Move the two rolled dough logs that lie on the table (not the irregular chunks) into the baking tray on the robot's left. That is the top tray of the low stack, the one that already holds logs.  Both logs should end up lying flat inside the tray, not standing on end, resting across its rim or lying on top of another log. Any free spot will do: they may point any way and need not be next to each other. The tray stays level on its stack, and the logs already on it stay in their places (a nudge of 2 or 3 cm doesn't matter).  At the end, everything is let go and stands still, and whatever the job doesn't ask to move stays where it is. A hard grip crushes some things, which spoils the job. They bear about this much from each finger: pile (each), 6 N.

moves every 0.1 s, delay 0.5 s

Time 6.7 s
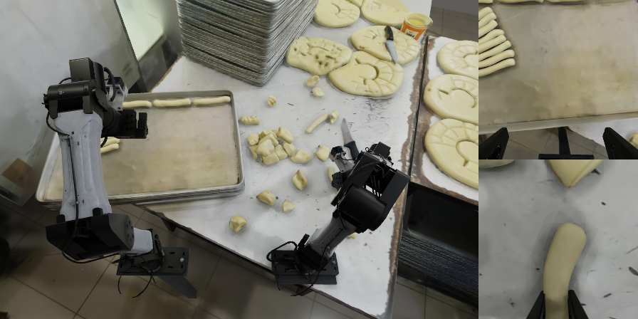C558 R591714360488595530595502532022 L427647362500591542600499502095

R494491492497503501500
R499492497499503500500
R501491500501503499500
R502491502502502498500
R502491503502502497500
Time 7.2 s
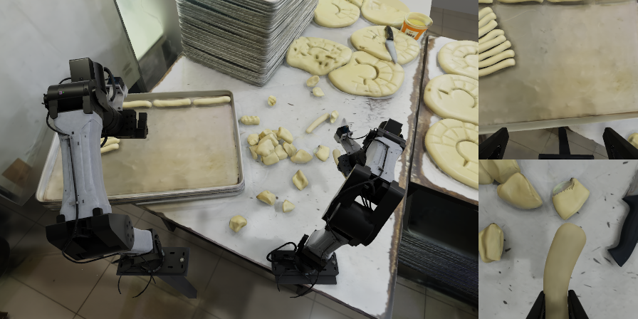C558 R588692362489594533594500534023 L427647362500591542600499502095

R503491503502501497500
R503494502
R503497501
hold
hold
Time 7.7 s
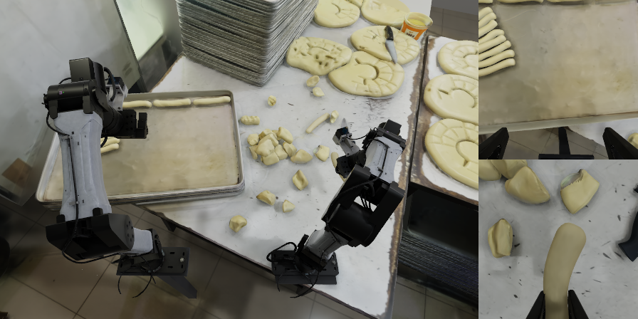C558 R587692361487594531595502532023 L427647362500591542600499502095

hold
hold
hold
R486490502500499500500
R473481504500497501500
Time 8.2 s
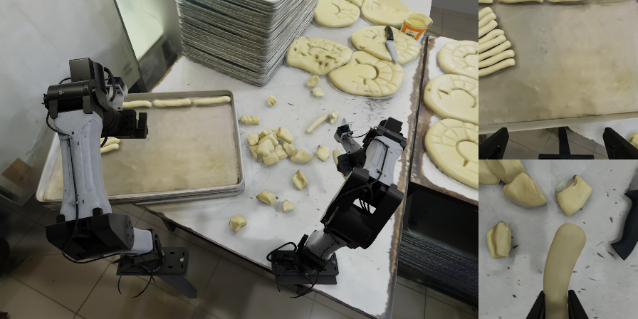C558 R587690361490594532595499532023 L427647362500591542600499502095

R456470506500496501500
R447465506500496501500
R448475503
R452488501497500502500
R458498499496502502500
R460503501497502501500
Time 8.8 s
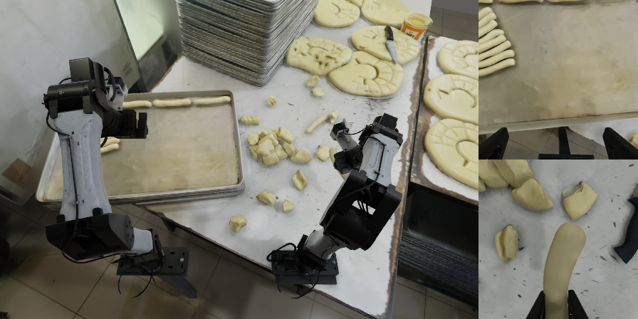C558 R582686363489594532594499535023 L427647362500591542600499502095

R460503504498502500500
R460504505499502500500
R461505507500502500500
R461507509501502500500
R461508511501502500500
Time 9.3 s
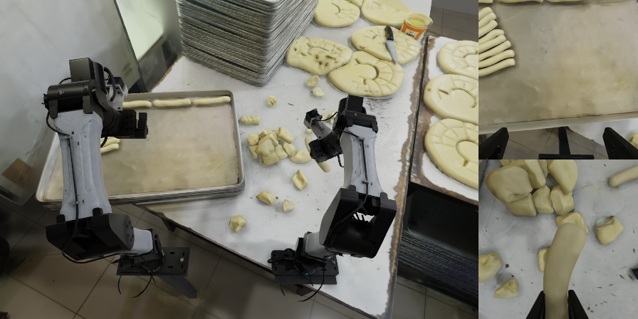C558 R561678366486594531590499543023 L427647362500591542600499502095

R461510512501501500500
R460511514
R460509515501501500500
R459507516
R458505517503501501500
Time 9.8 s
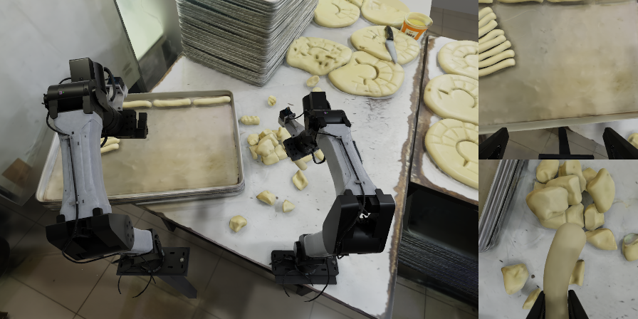C558 R542677367484594530588500547023 L427647362500591542600499502095

R458506517502501501500
R457506517502501500500
R457507517502501500500
R456507516503500500500
R456507515
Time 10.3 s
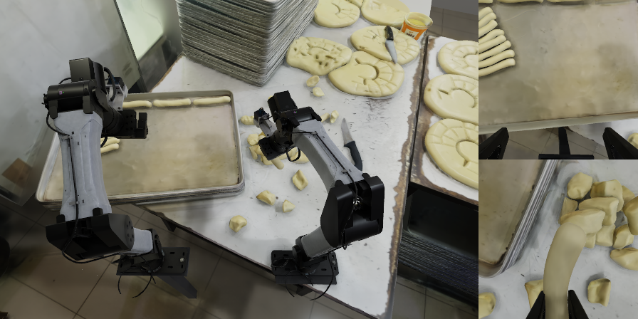C558 R523681370483595527586500551023 L427647362500591542600499502095

R456507515502500501500
R456507516502500501500
R456510516502500501500
R456513514502500500500
R456516513502499500500
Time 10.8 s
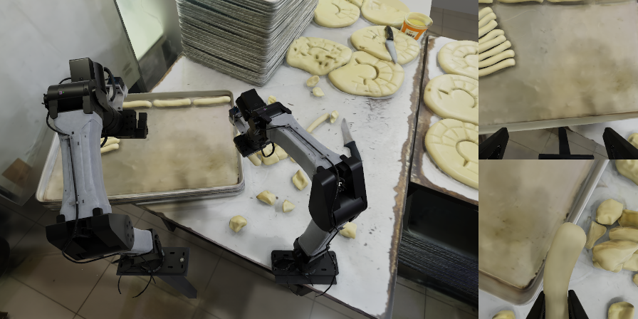C558 R505682373482595527584501555023 L427647362500591542600499502095

R461523513
R468527513
R475529512
R480525512503502500500
R484521512503502501500
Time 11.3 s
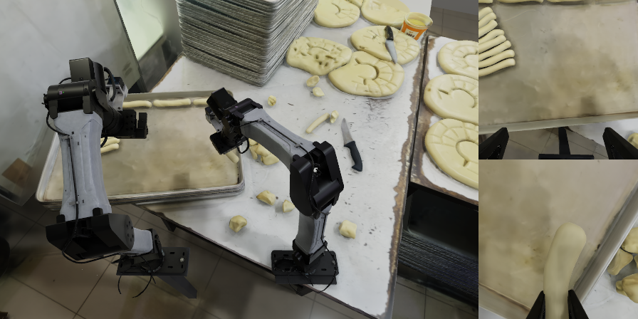C558 R489684376480594526582501558023 L427647362500591542600499502095

R488519511504501501500
R491518510503501501500
R493520508
R495523505
R497524503
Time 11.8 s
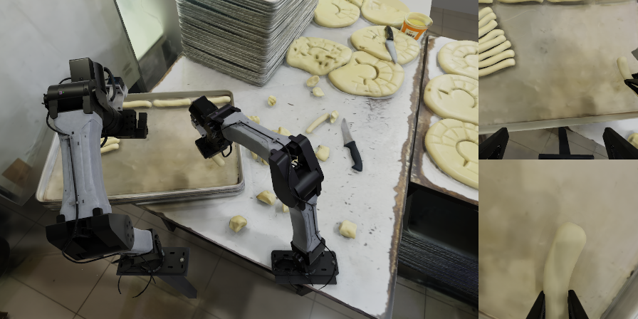C558 R478693378480595525581501559023 L427647362500591542600499502095

R498524502
R499524502
R499524503
R500522502
R500519502
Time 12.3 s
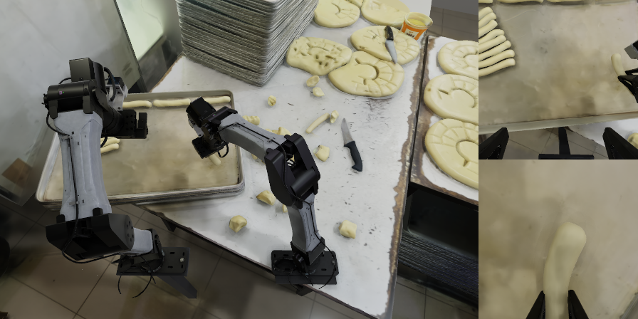C558 R475695380478593528581502559023 L427647362500591542600499502095

R500517502
R500516502
R500516502
R501516502
R501515501
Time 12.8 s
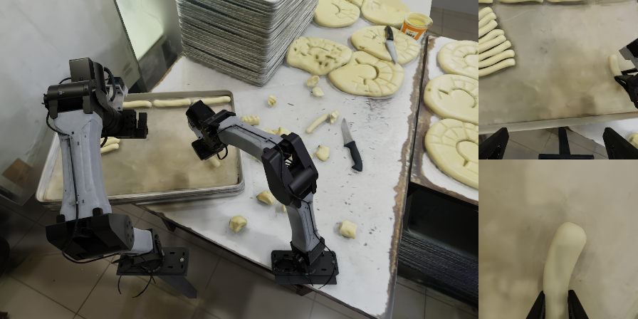C558 R475698380478593528581502559023 L427647362500591542600499502095

R501509500
R500503501
R499498501
hold
hold
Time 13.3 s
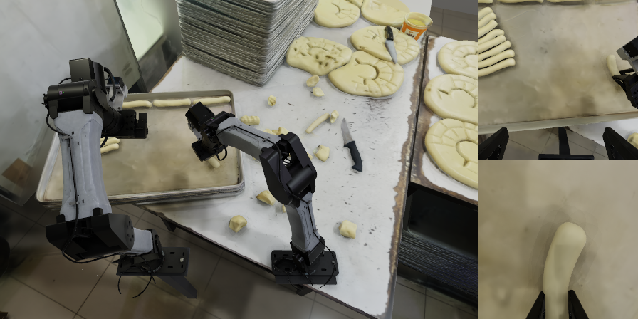C558 R475700380479594528581501558023 L427647362500591542600499502095

hold
R500499500500500500524
R500499500500500500524
R500499499500500500513
hold
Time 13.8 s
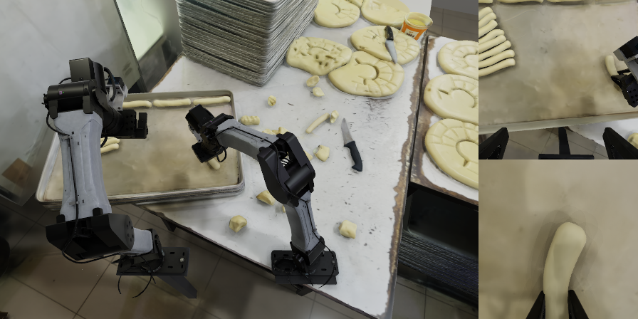C558 R475702381480594528581500558023 L427647362500591542600499502095

hold
hold
R502481500
R504464500
R516446506499507499500
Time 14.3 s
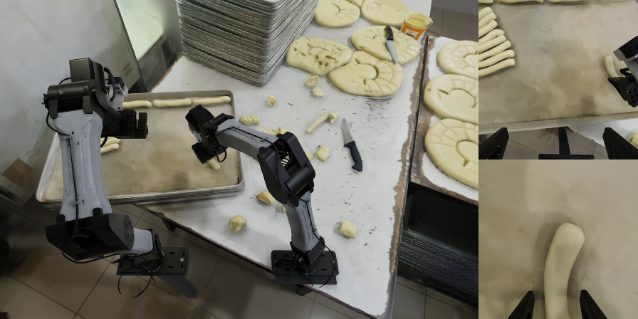C558 R475702381480594528581500558045 L427647362500591542600499502095

R528436512499513499500
R541447514498517498500
R552461515497519496500
R555474513496519495500
R539483506497513496500
R536487507498513498500
R538489510499513498500
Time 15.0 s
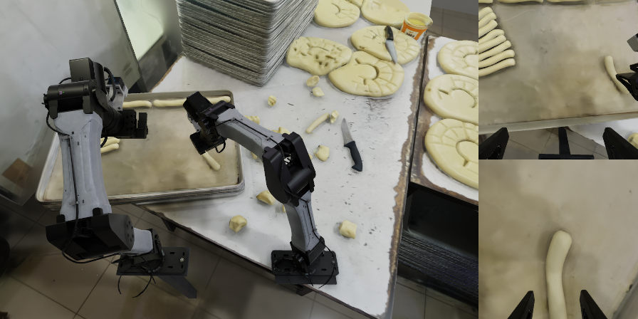C558 R476689384481594530584501554045 L427647362500591542600499502095

R544488515500516499500
R537487513501513499500
R537488514502513499500
R537489514502513499500
R542490517502515499500
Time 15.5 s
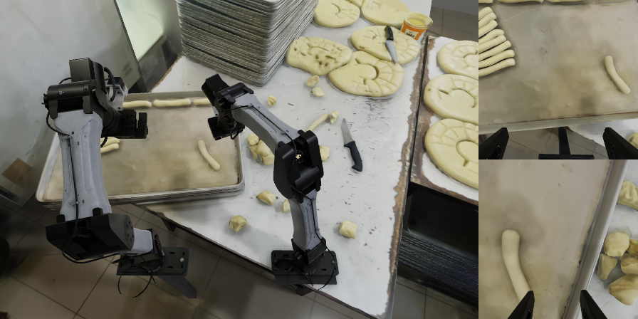C558 R491683389491595529593498536045 L427647362500591542600499502095

R535490513502512500500
R537492514502513499500
R537493515503514499500
R541495517503515499500
R533495514502512499500
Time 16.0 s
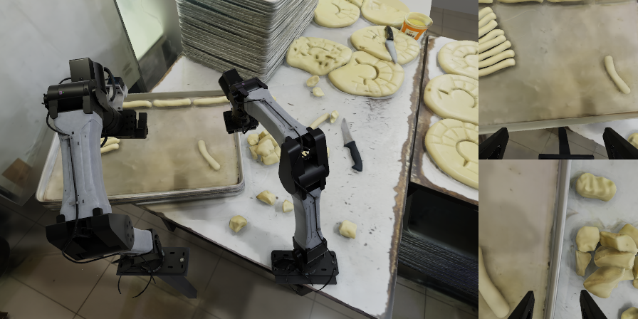C558 R505683395497596529598497519045 L427647362500591542600499502095

R536496516503513499500
R536498518503514499500
R541499522504515499500
R532500519503512499500
R534502520503513498500
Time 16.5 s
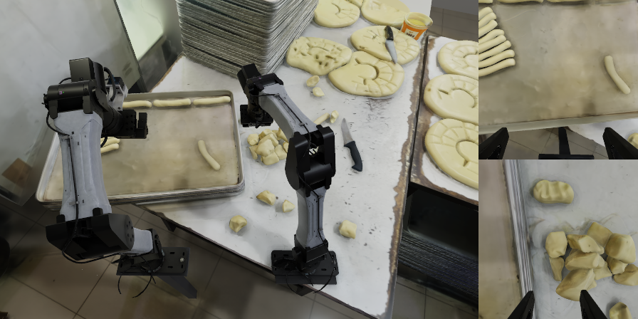C558 R521683401504595530600495500045 L427647362500591542600499502095

R535504521503514498500
R540504524504515498500
R533503519503512499500
R537502520504513498500
R537502520504514498500
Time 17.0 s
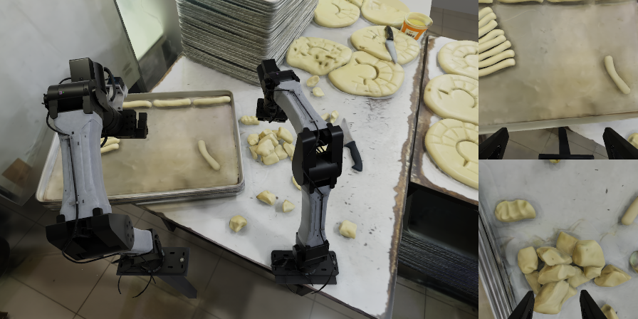C558 R533683406510594532599495485045 L427647362500591542600499502095

R541503524505516498500
R533503519504512499500
R537504519504513499500
R538504519505514499500
R542504524506515498500
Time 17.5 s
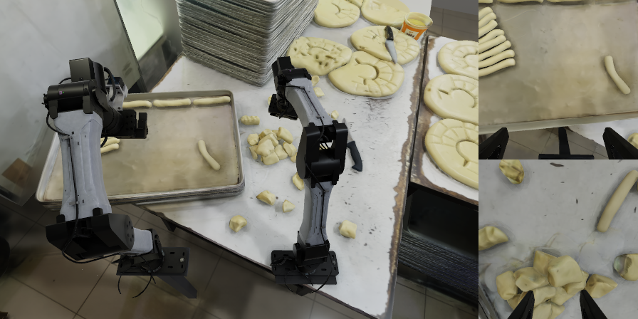C558 R545684412516593532595494469045 L427647362500591542600499502095

R535504518504512498500
R536506518504513498500
R536506518505513498500
R538506520506514498500
R535507518505512498500
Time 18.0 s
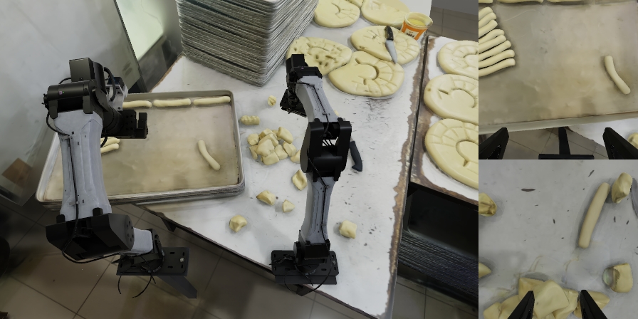C558 R558686418522591534589495454045 L427647362500591542600499502095

R532507515505511499500
R526506512504509499500
R521505511504508499500
R519505511504507498500
R517505509503506498500
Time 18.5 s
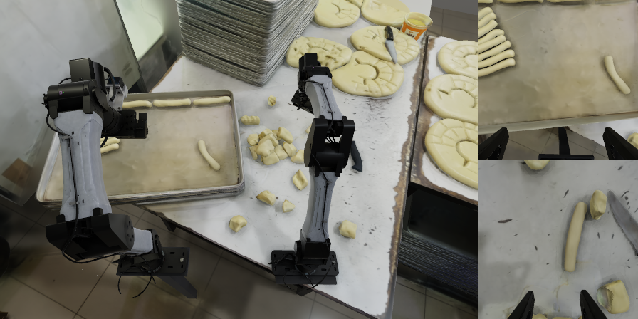C558 R572689425529589534579497439045 L427647362500591542600499502095

R517504508503505498500
R517504508502505499500
R517503508502505499500
R517504508502505499500
R513504504501504499500
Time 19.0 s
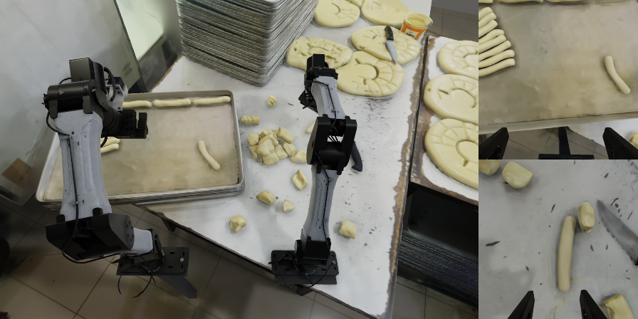C558 R577691428532588535574499433045 L427647362500591542600499502095

R510503502501503498500
R509502503501503498500
R508502502
R508502501
R507503501
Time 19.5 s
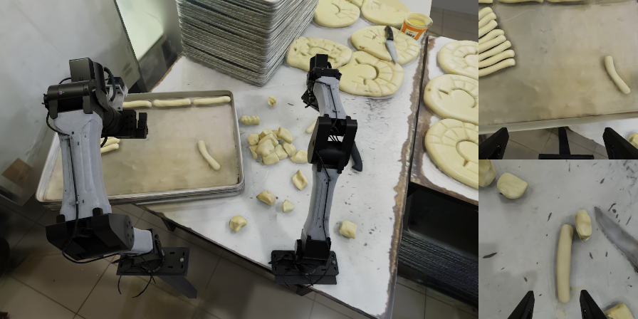C558 R581692430534587536572501430045 L427647362500591542600499502095

R507503501
R505502501
R504501501
R502499501
R500498501
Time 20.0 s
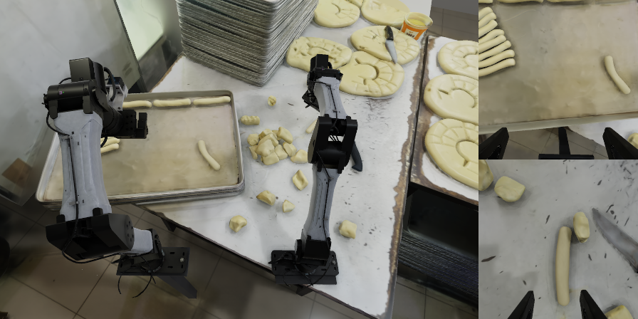C558 R582692430535587536571501429045 L427647362500591542600499502095

R499498501
hold
hold
hold
hold
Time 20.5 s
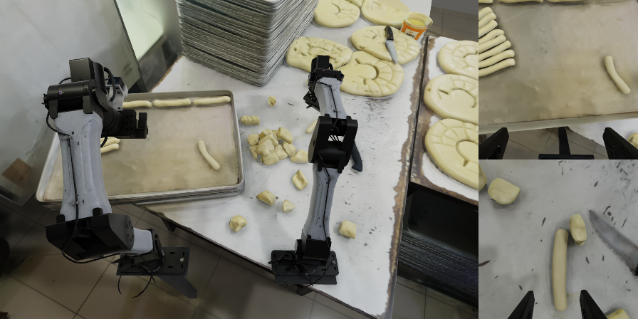C558 R583693430536586535570500428045 L427647362500591542600499502095

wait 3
R503516501
R506530503499501501500
R506530503
R506538502
R504542502
R502538502500501500500
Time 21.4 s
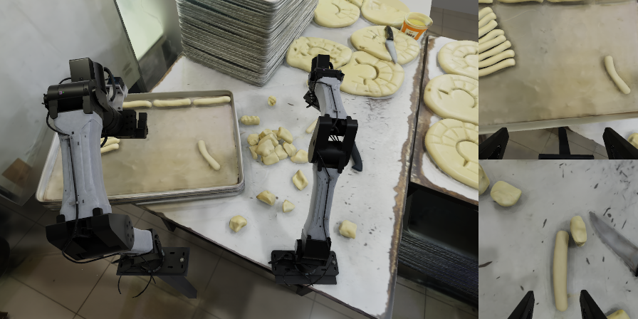C558 R583692431536586536570501428045 L427647362500591542600499502095

R501535503
R501531503
R501525502502500500495
R501521501501500500495
R501515501501500500495
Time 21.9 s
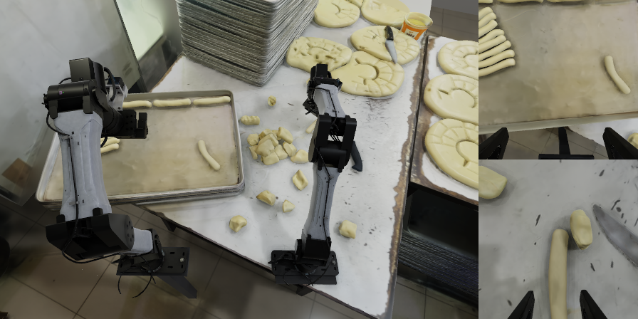C558 R585706431537587533569499427045 L427647362500591542600499502095

R501510500501500500495
R501507498500500500495
R501506498499500500495
R501505497499500500495
R501505497499500500495
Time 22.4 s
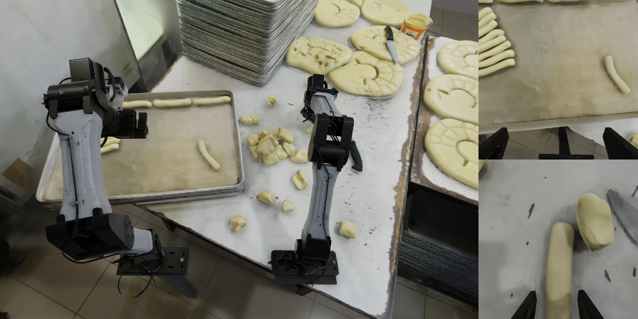C558 R585714432537587534568500427040 L427647362500591542600499502095

R501505497499500500495
R500504498499500500495
R500502499500500500495
R500501500500500500495
R499501500500500501495
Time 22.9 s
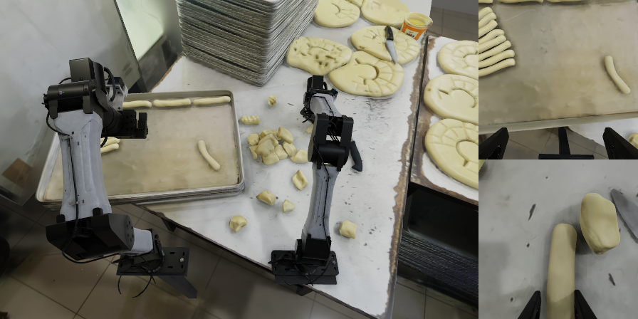C558 R585715432537586535568500427031 L427647362500591542600499502095

R499500500500500501495
R499500500500500501495
R499500500500500501495
R499488500500500501509
R499476499
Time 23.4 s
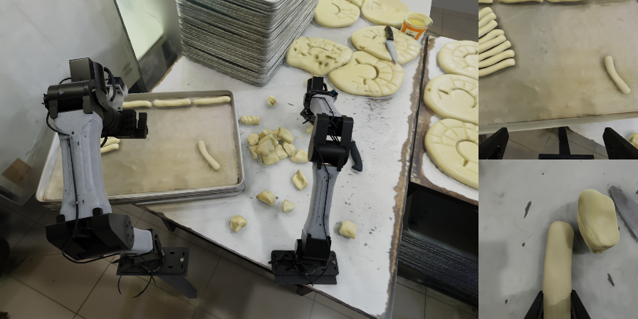C558 R586716431537586534568499427025 L427647362500591542600499502095

R497453499
R495432499
R489422499
R482423495
R484444490
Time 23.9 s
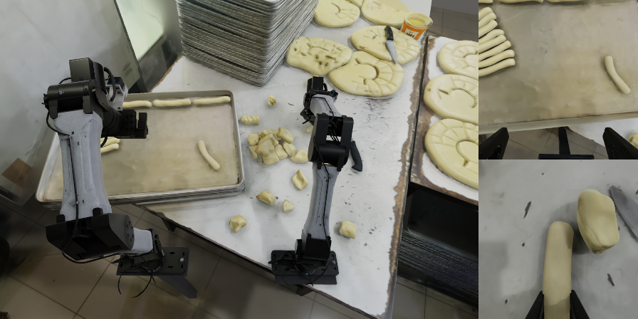C558 R586715431537587533568499427024 L427647362500591542600499502095

R486463489
R492480489
R497482491
R498480495
R498479497
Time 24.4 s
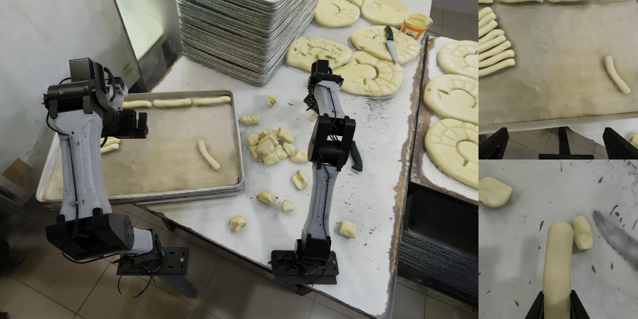C558 R584695433537586535567501426024 L427647362500591542600499502095

R499479499503500499500
R499479501504500499500
R499481502504500499500
R499487503503500499500
R500495502
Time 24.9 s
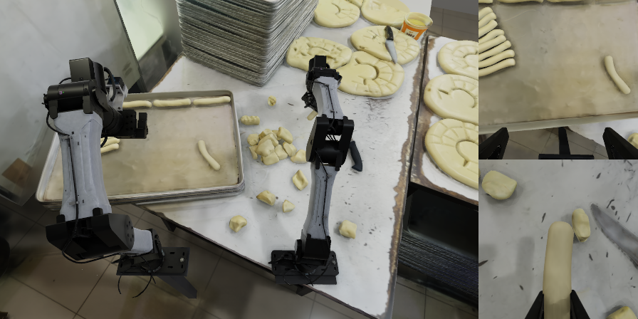C558 R582695430536588531568498426024 L427647362500591542600499502095

R500503501
R501506499
R501506499
R501506500
R500506500
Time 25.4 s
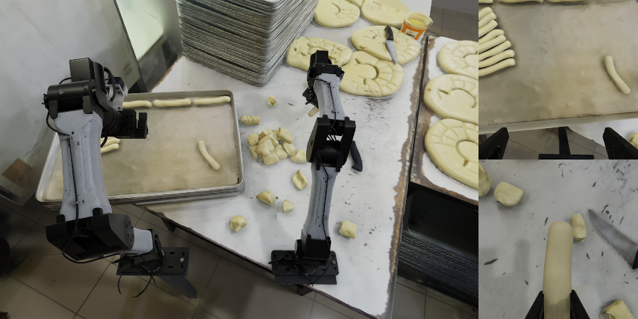C558 R582688431536587534568501426024 L427647362500591542600499502095

R500506500
R501506500
R500506500
R500505500
R487495498497494500500
R473484496496488501500
R460477495495483502500
R453477494495480502500
R451482491493479503500
R452493488492479503500
R452496488493479503500
R451502488493479503500
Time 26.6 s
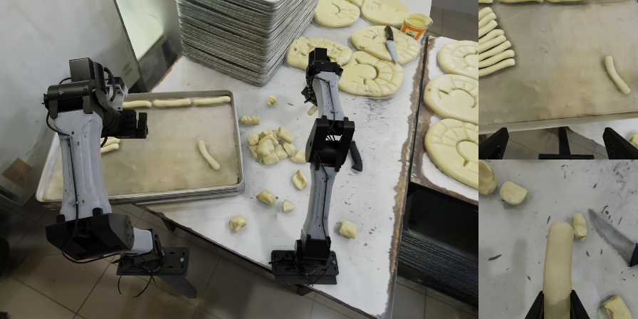C558 R579685430536587535570500429024 L427647362500591542600499502095

R464499489495484503500
R463494490498484504500
R462491490499483504500
R455490490500481504500
R463488495503484504500
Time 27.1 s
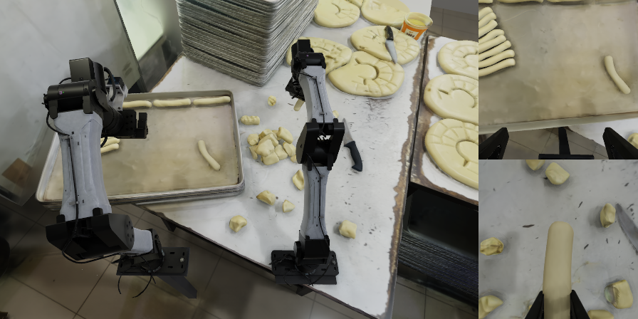C558 R559681429525590536586496449024 L427647362500591542600499502095

R460489495503484504500
R459490495503483504500
R454491495504481504500
R463491496503485504500
R460490495504484505500
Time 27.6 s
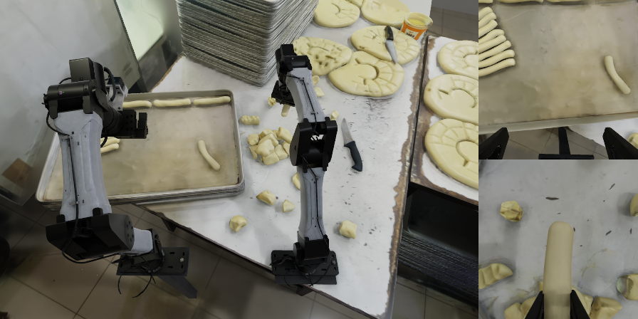C558 R547683425518592534593495464024 L427647362500591542600499502095

R459489497504483505500
R454490494504481505500
R463489496504484505500
R460491494504483505500
R459490494505483505500
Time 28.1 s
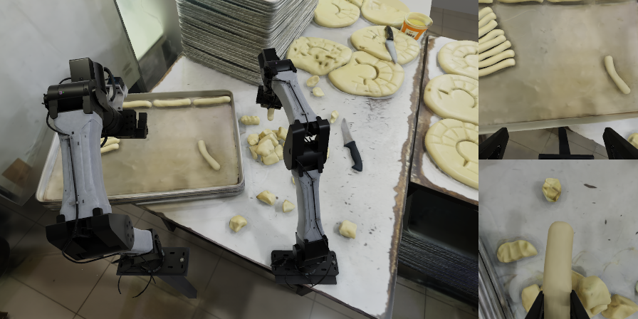C558 R532685423511593536598496481024 L427647362500591542600499502095

R453490494505481505500
R462488496505484505500
R459488495506484505500
R459490495506483504500
R453492493506481504500
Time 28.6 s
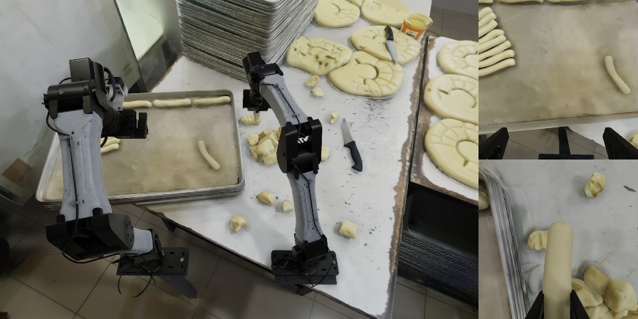C558 R519686421503592538600498498024 L427647362500591542600499502095

R462489496505484505500
R460492495505484505500
R459496495505483504500
R453499494506481504500
R462501496505484504500
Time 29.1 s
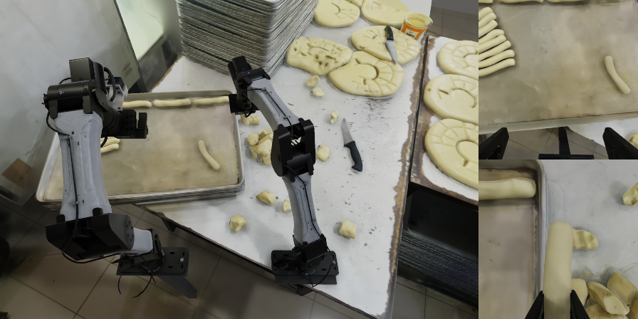C558 R505687419495591540599498515024 L427647362500591542600499502095

R463512495504486504500
R467519497503489503500
R467522497503490503500
R469518499503491504500
R474522500502492503500
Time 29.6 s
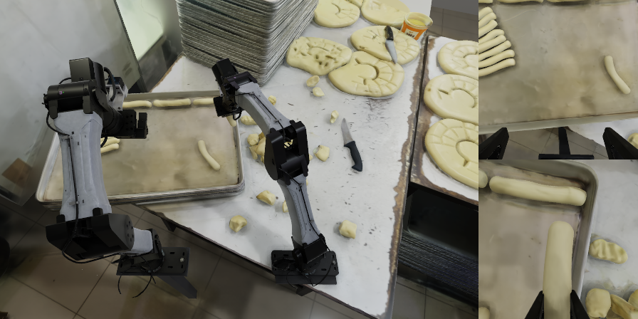C558 R491686417487589544595498532024 L427647362500591542600499502095

R482525501500494503500
R487525502500496502500
R489523501500496502500
R488520501500496502500
R488517500500496503500
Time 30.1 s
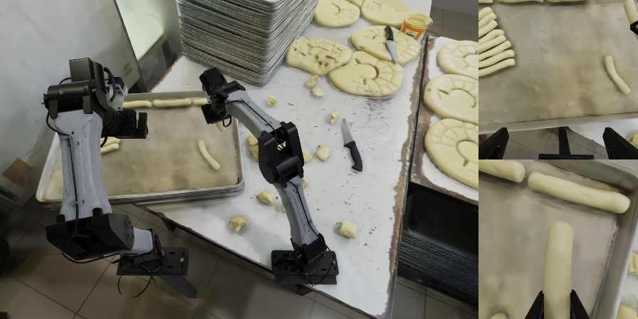C558 R480691415481587545591498542024 L427647362500591542600499502095

R488516500500497503500
R490517499499497502500
R490517500499497502500
R491515500499497502500
R492514499499497502500
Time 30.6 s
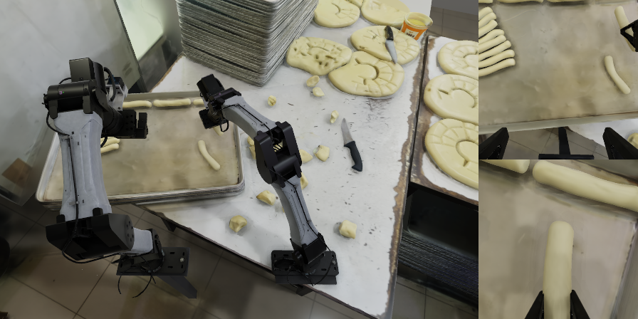C558 R478696415480587545590498543024 L427647362500591542600499502095

R493512498499497502500
R493510498499497502500
R493509499499497502500
R492508499499497502500
R493508499499497502500
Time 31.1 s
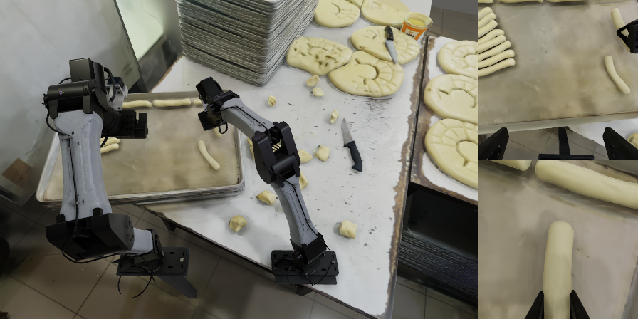C558 R477699415480587546590498544024 L427647362500591542600499502095

R495508498
R497505498
hold
hold
hold
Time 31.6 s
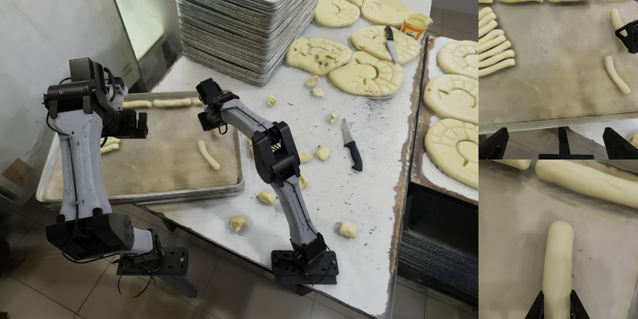C558 R476701416479586546590499544024 L427647362500591542600499502095

hold
hold
R501499500500501500522
R501499500500501500522
R501499500500501500513
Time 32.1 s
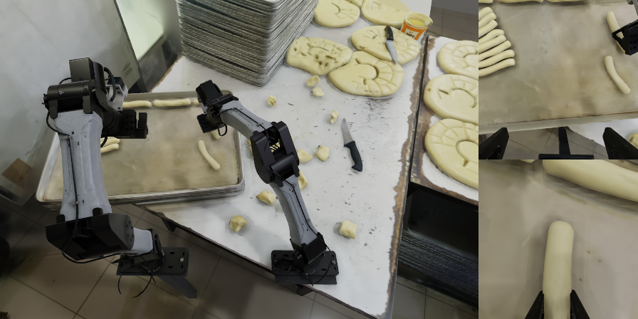C558 R475702415477587544589500546024 L427647362500591542600499502095

hold
hold
hold
R501484499500500499505
R501468498500500499505
R505449493500500500538
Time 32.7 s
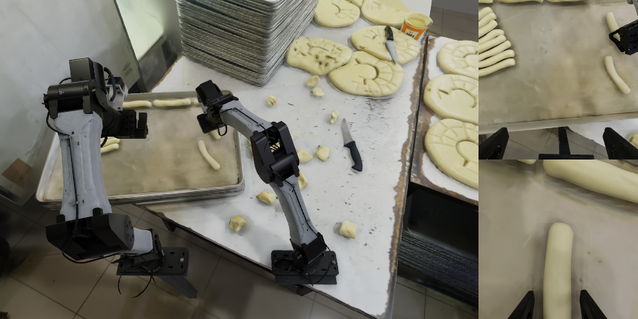C558 R475702415477586545589500546045 L427647362500591542600499502095

R508437487500500500536
R515440478499500499528
R518438474499500500510
R514449479500500501505
R509463486
R505478492
R504487494
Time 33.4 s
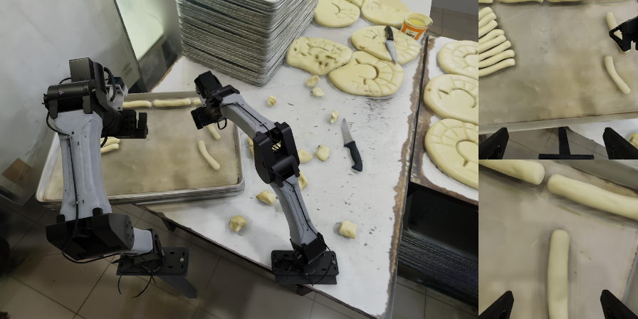C558 R476691414477587544589500546089 L427647362500591542600499502095

R503487496
R502486497
R501486498
R501486499
R500487500
